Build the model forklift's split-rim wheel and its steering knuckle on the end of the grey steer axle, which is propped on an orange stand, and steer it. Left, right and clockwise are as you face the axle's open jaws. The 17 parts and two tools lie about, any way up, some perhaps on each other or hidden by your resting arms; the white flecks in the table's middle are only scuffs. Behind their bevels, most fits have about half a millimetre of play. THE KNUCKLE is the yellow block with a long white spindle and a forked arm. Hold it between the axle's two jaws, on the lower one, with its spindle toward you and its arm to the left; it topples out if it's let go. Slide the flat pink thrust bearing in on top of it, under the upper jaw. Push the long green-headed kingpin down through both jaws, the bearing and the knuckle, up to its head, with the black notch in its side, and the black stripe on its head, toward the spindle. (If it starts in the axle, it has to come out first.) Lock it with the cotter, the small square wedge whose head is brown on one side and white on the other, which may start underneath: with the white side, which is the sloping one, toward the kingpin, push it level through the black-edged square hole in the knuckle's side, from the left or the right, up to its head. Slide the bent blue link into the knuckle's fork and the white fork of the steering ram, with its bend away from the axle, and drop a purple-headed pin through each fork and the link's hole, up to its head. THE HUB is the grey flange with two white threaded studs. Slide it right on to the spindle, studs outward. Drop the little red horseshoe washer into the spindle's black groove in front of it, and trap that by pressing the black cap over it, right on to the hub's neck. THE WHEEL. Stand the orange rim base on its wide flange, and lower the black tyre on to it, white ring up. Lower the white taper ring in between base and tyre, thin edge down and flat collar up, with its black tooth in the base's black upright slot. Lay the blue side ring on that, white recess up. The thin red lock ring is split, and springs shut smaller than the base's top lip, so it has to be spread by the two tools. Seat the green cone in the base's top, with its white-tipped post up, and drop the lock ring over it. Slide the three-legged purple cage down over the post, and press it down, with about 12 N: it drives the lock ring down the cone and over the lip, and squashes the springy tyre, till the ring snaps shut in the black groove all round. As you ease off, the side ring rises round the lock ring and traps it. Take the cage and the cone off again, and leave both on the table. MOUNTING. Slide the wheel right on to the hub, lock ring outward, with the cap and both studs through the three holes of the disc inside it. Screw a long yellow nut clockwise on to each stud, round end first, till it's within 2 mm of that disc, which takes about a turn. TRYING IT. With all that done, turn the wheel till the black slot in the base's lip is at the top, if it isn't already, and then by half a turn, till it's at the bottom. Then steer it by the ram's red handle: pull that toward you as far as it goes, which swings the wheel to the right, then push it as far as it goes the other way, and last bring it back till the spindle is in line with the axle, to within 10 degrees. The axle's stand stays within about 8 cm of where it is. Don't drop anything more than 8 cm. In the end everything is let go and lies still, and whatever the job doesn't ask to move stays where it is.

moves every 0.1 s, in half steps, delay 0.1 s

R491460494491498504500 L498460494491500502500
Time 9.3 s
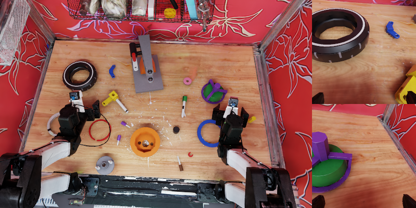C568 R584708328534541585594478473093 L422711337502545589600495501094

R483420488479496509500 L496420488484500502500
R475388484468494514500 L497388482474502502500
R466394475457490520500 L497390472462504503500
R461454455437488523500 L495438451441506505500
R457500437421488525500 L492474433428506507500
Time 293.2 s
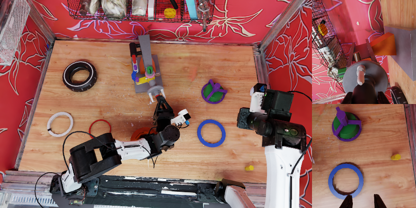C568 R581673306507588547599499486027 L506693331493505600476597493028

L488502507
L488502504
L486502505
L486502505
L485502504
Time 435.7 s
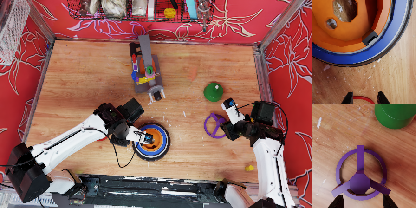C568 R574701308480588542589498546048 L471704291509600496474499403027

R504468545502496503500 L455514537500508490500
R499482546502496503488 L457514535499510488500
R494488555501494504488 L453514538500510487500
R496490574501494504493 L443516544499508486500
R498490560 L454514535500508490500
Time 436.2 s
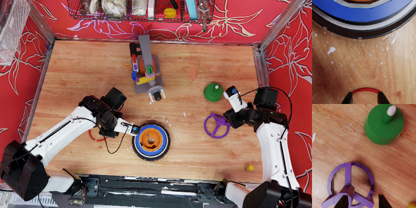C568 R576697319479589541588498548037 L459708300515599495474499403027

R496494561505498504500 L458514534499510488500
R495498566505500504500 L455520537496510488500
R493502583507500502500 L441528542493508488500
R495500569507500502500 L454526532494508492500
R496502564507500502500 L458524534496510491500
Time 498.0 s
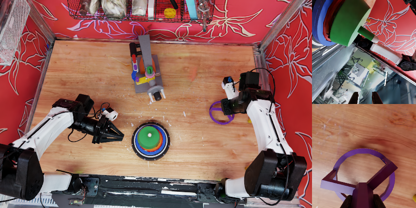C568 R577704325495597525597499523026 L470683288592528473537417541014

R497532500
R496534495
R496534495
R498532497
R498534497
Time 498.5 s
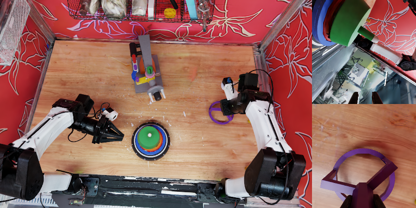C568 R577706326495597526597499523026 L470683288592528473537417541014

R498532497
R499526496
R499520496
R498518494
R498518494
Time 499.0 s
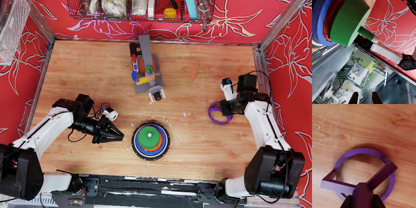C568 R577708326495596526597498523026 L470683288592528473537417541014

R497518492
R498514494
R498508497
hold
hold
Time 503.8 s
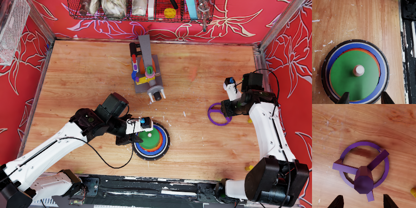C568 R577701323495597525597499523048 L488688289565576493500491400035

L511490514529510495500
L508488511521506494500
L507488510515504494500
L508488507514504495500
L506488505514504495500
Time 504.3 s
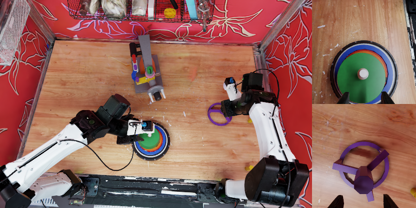C568 R577701323495597525597499523048 L489688291564577498496501400035

L505490504511502494500
L504494502506502495500
L504498502
hold
hold
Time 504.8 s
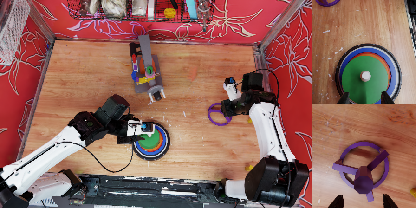C568 R577701323495597525597499523048 L490687291566575501494506400035

hold
hold
L512514499
L519524498
L523528500
L521530504
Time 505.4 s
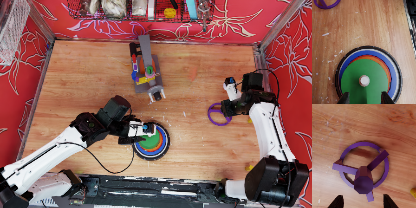C568 R577701323495597525597499523048 L492688290567574501492508401035

L518526507498496501500
L518522507
L515520506
L513520508
L512520506
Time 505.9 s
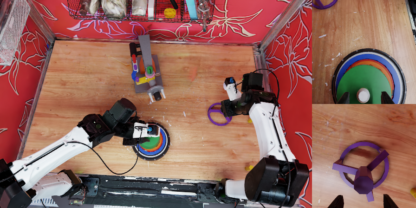C568 R577701323495597525597499523048 L495691290567574501491508401035

L511522504
L508518504497496502500
L505514504497496502500
L504510505497496502500
L502510503494496502500
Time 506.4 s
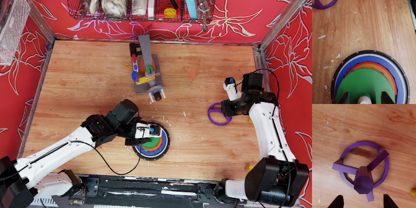C568 R577701323495597525597499523048 L496693291567574501491509401035

L501510504494496502500
L502508503494496502500
L501504502
hold
L500496503
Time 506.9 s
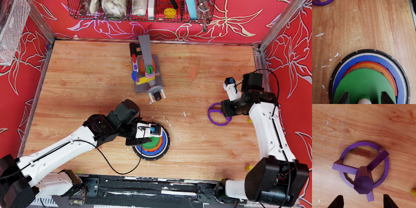C568 R577701323495597525597499523048 L496695291566575500493507400035

hold
hold
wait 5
L502498499500502500464
L502500499500502500464
L500502497500502500484
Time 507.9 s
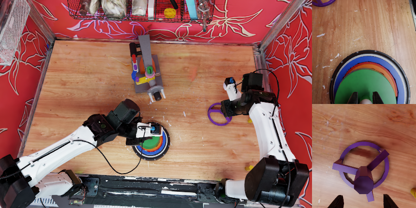C568 R577701323495597525597499523048 L497694291566575500493507400015

L499502498500500500487
L499500498500500500487
L499502498500500500487
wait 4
L491476504500496500490
L483450511502492499490
L460438520502484499490
L440426533502476496490
L446438531504476495490
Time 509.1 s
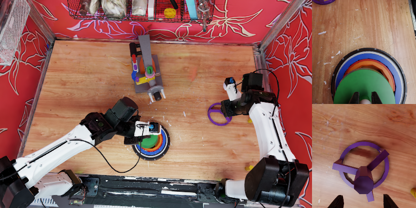C568 R577701323495597525597499523048 L494691292565576502496505400013

L439456532502474496490
L434470532501472494490
L427478536499468496490
L421488535499466496490
L420496530499468496490
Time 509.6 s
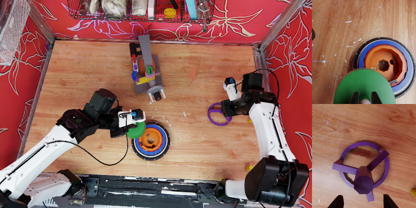C568 R577701323495597525597499523048 L481684301566574516515507401013

L425500530498468494490
L423502531498468494490
L426502531500470493490
L429504532500470493490
L429506532501470492490
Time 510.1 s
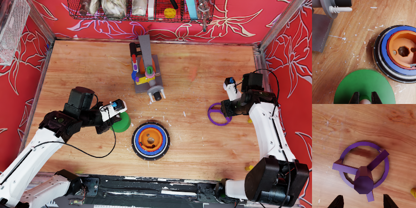C568 R577701323495597525597499523048 L465686308561573529538505408013

L431508535504470492490
L432506536506472491490
L433506541507472492490
L431508545508472491490
L433512544510472493490
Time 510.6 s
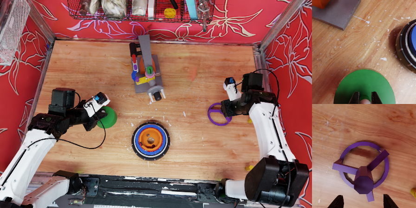C568 R577701323495597525597499523048 L449690315555573540557502418013

L433520544508472494490
L434524545508474494490
L437526546508474494490
L438528544508474494490
L446524541508478494490
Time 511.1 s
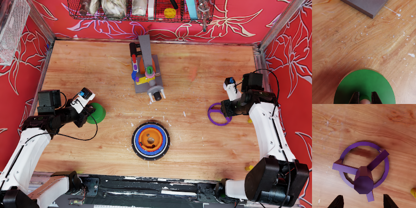C568 R577701323495597525597499523048 L435696322547572551573501431013

L453520538508480494490
L464514532509484496490
L473510528509488496490
L477508525508490497490
L477508523508490497490
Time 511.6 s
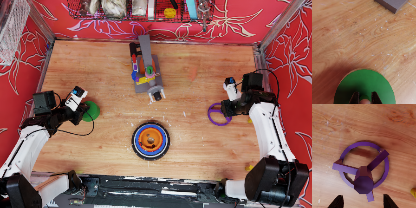C568 R577701323495597525597499523048 L426702327542571556580500440013

L482508519508490497490
L484506515505492496490
L485506516505492496490
L482504516506492498490
L484504515506492498490
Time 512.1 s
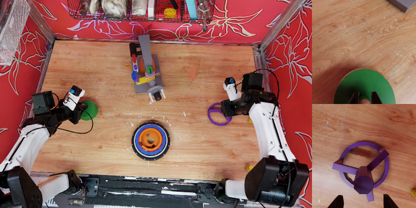C568 R577701323495597525597499523048 L423704329540570559583500444013

L488502511506494498490
L493500510504496499490
L494498509
L494498509
L495496506
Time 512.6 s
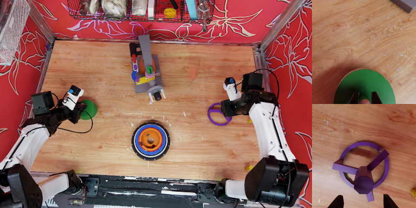C568 R577701323495597525597499523048 L422705330539570560584500445013

L495496506
L495496506
L496498505
hold
hold
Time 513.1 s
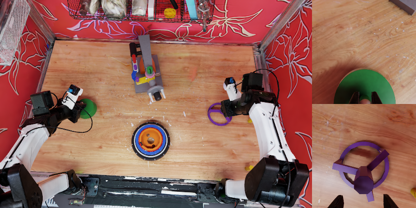C568 R577701323495597525597499523048 L422705331538569562584501446013

hold
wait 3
L502510499
L502518499
L502524499500500497490
L500520500
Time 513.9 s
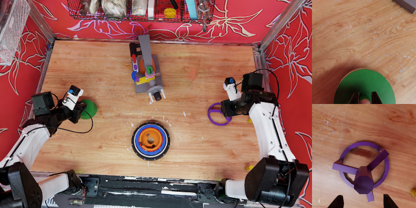C568 R577701323495597525597499523048 L422707330538569561585500447013

L499510506
L500506507
L500506507
L501512504
L501508504
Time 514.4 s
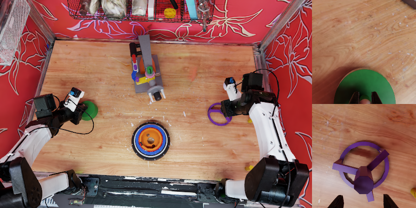C568 R577701323495597525597499523048 L421710330539569561585500447013

L501504504
hold
hold
hold
hold
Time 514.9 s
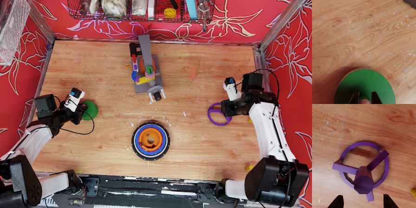C568 R577701323495597525597499523048 L421711331539568562585500447013

L502500499500500500525
L502500499500500500525
L502500499500500500520
L502502496
L501502494
L502502496
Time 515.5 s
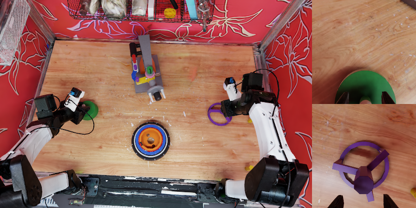C568 R577701323495597525597499523048 L421711331539568562585500447037

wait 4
R476486491497498500500 L494492489
R448474482496496498500 L489484483
R428462472493494498500 L486476475
R443462478 L488480481
R449460476 L490480480
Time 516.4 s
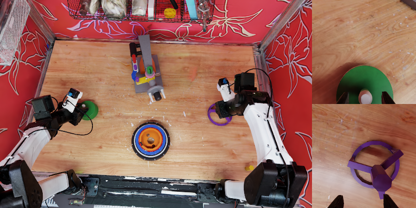C568 R569699320494597523596499528048 L420709329538568563586500448037

R447462473495502496500 L491478479
R433458468495502496500 L487470477
R447462477 L491472484501506502500
R452466476495504496500 L495478494503506500500
R447470473494504495500 L500484500504506502500
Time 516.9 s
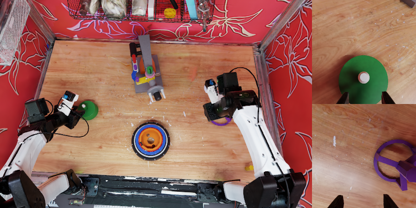C568 R557693316494598520595499531048 L418707325538569562586498449037

R432468466492502496500 L500486503504506502500
R421470462492500496500 L499484506504504502500
R425474461492502496500 L498484507504504502500
R427478463492502496500 L498484507506502501500
R425486464491504494500 L498488507
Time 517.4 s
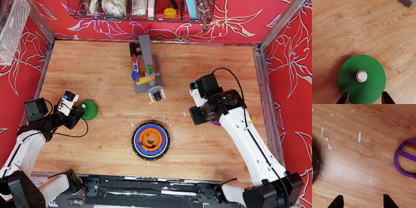C568 R542688310494598517593500536048 L418706324539569561585498447037

R425494467490504493500 L500494503
R425502467488504491500
R426508468488504491500
R426510468490504493500
R424510470490504493500
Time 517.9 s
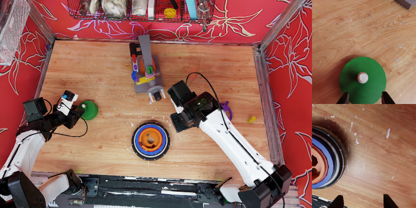C568 R525687302495599511592500540048 L418705325540568562585499447037

R424516470491502492500
R423520468491502492500
R423522468492502493500
R424526470492502493500
R424528472492502493500
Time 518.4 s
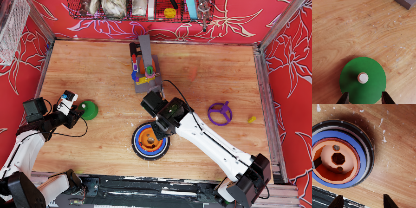C568 R508690295497600506590500543048 L418705325539568562585499447037

R424532472492502493500
R427536473492502493500
R435534474494502495500
R443530478495502496500
R454524485496502498500
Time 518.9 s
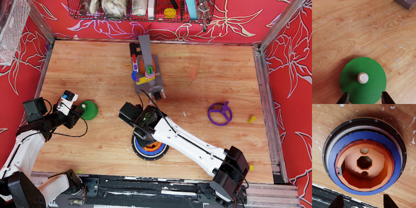C568 R494696290500600502589499545048 L418705325539568562585499447037

R457522490
R463520491496502498500
R467520493
R471520492
R477518493498500497500
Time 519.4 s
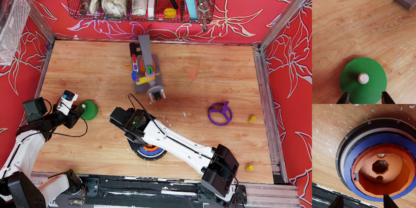C568 R488699287500600500589500545048 L418705325539568562585500447037

R477516493
R475516494
R475518494498498497500
R481516495
R485512496
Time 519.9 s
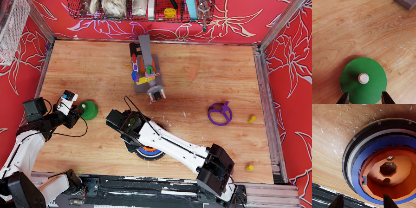C568 R485701286500600500589500546048 L418705325539568562585500447037

R490510497
R490508497
R493510498
R493510498
R495508496
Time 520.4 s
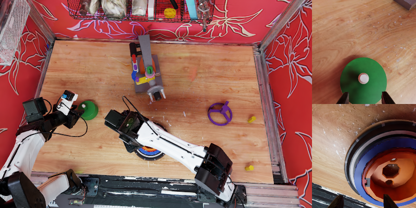C568 R484701286500600499589500546048 L418704325539568562585500447037

R499506498
hold
hold
hold
R503516500
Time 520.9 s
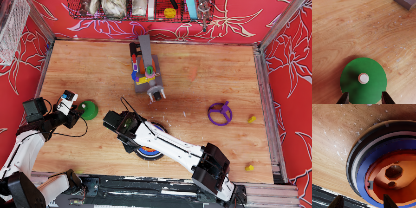C568 R483702286501600499589500547048 L418704325539568562585500447037

R504528502
R502536503
R502542503
R501536504
R499532506
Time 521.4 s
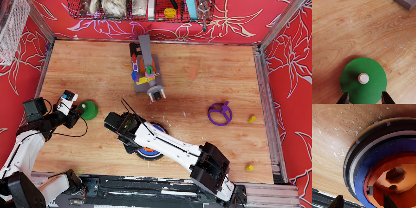C568 R484706286502600498589499547048 L418704325539568562585500447037

R501530504
R499528506
R501530504
R500530503
R501524502
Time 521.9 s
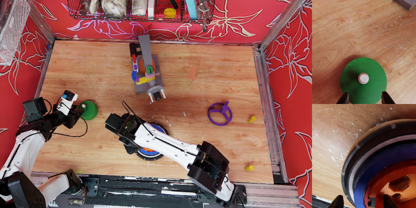C568 R483709286501600499589499547048 L418704325539568562585500447037

R501518502
R504514502
R504514502
R506514501
R506512501
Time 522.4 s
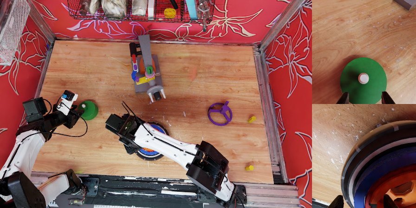C568 R483711286501600499589500547048 L418704325539568562585500447037

R503508500
hold
hold
hold
R503502500500500500460
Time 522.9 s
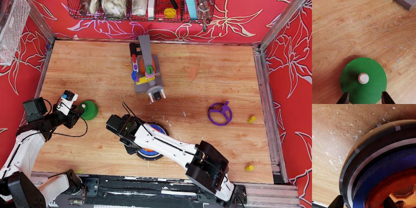C568 R483712286501600499589500547048 L418704325539568562585500447037

R502502499499502498460
R502500499499500498470
R502500499500500500477
R500500500500500500477
R500500500500500500477
